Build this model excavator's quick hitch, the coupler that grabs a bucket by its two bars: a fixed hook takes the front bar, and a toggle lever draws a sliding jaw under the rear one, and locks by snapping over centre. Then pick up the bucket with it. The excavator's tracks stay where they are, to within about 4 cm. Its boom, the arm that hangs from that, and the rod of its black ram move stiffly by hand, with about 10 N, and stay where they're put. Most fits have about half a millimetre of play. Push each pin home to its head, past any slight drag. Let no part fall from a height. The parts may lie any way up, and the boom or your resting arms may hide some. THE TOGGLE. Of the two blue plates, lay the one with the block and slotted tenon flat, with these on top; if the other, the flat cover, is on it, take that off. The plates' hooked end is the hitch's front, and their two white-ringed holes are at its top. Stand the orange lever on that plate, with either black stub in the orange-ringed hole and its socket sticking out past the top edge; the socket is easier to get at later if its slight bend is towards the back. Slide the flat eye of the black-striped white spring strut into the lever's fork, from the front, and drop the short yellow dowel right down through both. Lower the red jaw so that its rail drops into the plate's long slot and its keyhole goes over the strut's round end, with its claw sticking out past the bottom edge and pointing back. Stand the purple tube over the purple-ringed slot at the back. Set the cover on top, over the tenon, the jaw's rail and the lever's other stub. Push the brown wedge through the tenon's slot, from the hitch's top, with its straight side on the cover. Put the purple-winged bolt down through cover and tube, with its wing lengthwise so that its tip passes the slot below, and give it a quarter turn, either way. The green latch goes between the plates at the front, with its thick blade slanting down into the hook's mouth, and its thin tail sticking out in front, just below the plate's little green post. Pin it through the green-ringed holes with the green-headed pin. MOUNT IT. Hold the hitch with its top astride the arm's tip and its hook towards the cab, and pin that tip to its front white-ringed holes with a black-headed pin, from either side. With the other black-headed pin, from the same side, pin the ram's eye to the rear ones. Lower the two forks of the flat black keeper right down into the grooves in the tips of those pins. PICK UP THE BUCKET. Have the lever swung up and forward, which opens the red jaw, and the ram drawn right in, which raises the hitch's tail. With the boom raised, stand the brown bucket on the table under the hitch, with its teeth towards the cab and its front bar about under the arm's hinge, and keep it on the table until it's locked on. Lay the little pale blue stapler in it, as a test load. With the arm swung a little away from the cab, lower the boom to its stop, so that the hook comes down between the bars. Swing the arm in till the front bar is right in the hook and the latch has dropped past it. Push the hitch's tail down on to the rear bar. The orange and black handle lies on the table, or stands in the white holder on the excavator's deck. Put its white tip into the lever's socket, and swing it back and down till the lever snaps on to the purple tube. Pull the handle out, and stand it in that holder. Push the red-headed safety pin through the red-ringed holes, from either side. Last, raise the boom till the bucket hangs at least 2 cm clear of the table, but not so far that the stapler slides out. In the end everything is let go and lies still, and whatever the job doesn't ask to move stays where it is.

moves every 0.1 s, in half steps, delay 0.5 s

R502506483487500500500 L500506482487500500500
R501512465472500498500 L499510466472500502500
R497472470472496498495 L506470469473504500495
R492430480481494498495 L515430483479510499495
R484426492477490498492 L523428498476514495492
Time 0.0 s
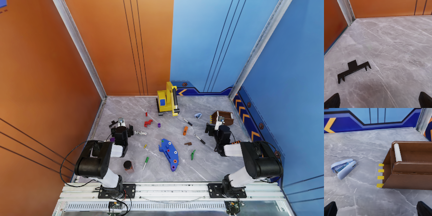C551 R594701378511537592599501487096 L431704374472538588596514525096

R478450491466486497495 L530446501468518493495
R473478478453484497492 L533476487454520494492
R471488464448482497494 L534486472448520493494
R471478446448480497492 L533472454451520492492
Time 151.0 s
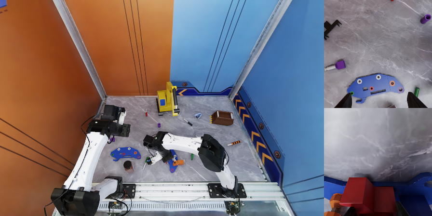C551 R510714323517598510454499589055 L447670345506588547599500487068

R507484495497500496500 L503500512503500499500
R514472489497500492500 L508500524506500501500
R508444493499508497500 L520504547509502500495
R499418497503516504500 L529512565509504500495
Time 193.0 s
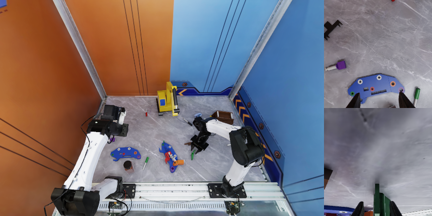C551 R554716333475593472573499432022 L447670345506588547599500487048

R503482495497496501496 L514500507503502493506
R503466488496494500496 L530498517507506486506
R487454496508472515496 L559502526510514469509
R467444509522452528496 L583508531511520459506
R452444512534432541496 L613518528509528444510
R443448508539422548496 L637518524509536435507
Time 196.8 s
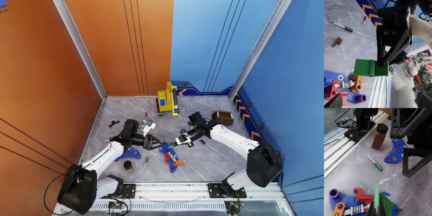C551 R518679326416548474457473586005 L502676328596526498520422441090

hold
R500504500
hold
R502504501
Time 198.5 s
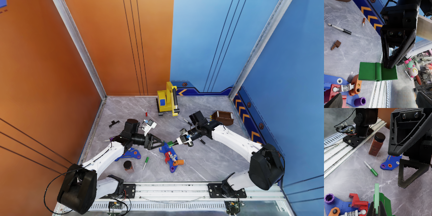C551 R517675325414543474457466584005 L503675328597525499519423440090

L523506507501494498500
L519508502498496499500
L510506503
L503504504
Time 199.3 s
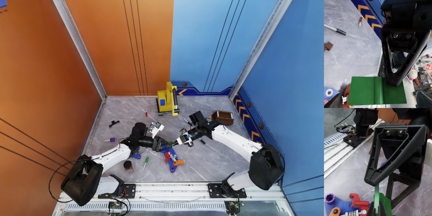C551 R517675325414544474457466584005 L514678327597523497517421441090

L498502504
hold
hold
hold
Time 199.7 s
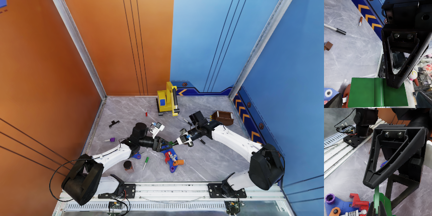C551 R517675325414544474457466584005 L515678327597523498517421442090

hold
L498500499500500500460
L498500499500500500460
L500500500500500500460
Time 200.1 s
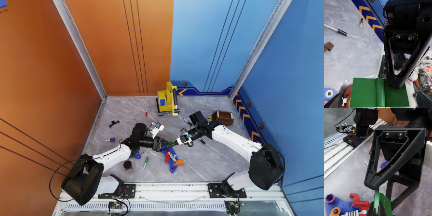C551 R517675325414544474457466584005 L514679327597523499518420442090

L501500498500500500460
L501500498500500500460
L500500500500500500460
hold
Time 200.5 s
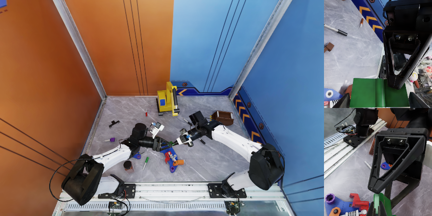C551 R517675325414544474457466584005 L514679327597523499518420442068

hold
hold
hold
R500500500501500498527
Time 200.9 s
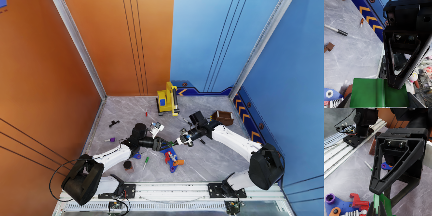C551 R517675325414544474457466584005 L514679327597523499518420442065

R500500500501500498527
R500500500503500499519
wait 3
R517496493498496499500
R535494483495492497500
R555486506490504489500
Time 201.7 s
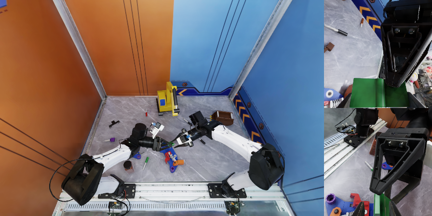C551 R517675325414544473457467584030 L514679327597523499518420442065

R568474539488520483500
R567480550482538473500 L498506504489496504490
R565500545474550461500 L498512508479492507490
R565514536466558455500 L498522517458484513490
R569508537467568453500 L499528524443478517490
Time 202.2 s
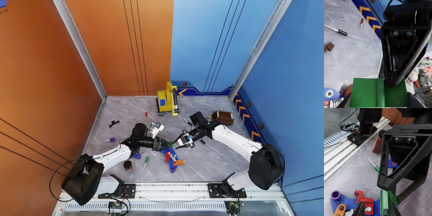C551 R520676324416546472455469584030 L514679327597523499518420442065

R577498544470576457500 L500530538430470522490
R580496545473580460500 L498528546419464525490
R585492545473586463500 L496530549414458527490
R586492543474588466500 L492534545409456527490
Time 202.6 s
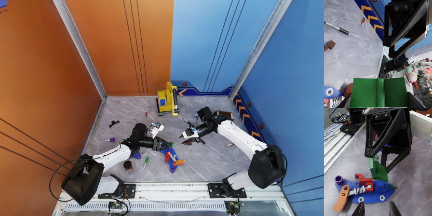C551 R530675332418555483468481593030 L514680327597524500521418447065

R591488541478592467500 L485540540408452529490
R595484539483596472500 L482542538408450529490
R600480537485598475500 L477542533408446529490
R603474534489600477500 L475540530410444530490
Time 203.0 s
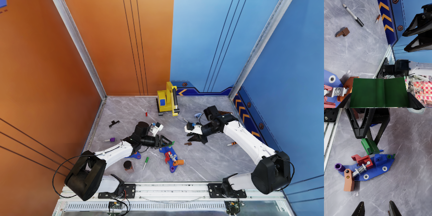C551 R541677337429571500500500600030 L514685332594535503535409479065

R605472531493602481500 L471540524411442533490
R607468527497604483500 L469540518413442534490
R605462522502600486500 L465538512415440534490
R602460518505596489500 L461540508415438534490
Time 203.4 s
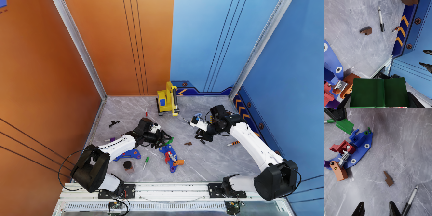C551 R553678342447583517542508590030 L513690338587549506547415525065

R588458516511582492500 L455538501416436537490
R576458512513570495500 L453536497417434538490
R553460510514550498500 L459528502428440534490
R537464511514534498500 L467522509440444529490
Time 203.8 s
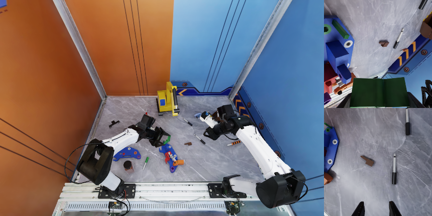C551 R568676345468589532579506560030 L510695343577564505545440566065

R523468513512520499500 L473530500454460522490
R515470514512514499500 L477540489465474517490
R511472514512510499500 L481534484474486512490
R509474513512508499500 L485524484480490508490
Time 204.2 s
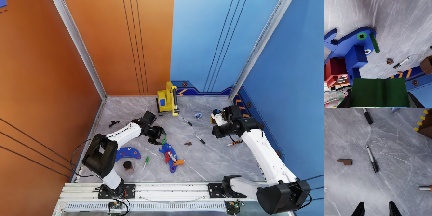C551 R580674345487590541596502527030 L506699346565576502529474592065

R507474512511506501500 L487516485483494507490
R505474513513506502500 L487514485484494506490
R506476512511504501500 L488514483486496506490
R505484509509502500500 L487514485486496506490
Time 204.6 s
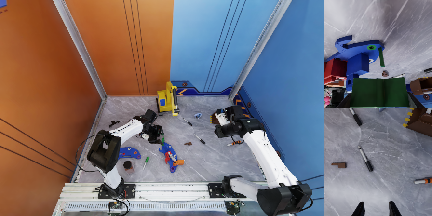C551 R582673345492590542598501518030 L503703348558582499514491599065

R503488508506502501500 L491512487487496505490
R501494507 L494506490491496505490
R499496506 L497500496
R499498506
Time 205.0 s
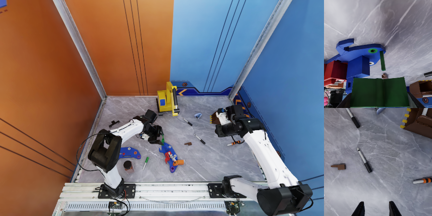C551 R583671345493590544599500516030 L503704348557582498512493599065

R498498504 L502496501
L504496502
L503496504
L503496504
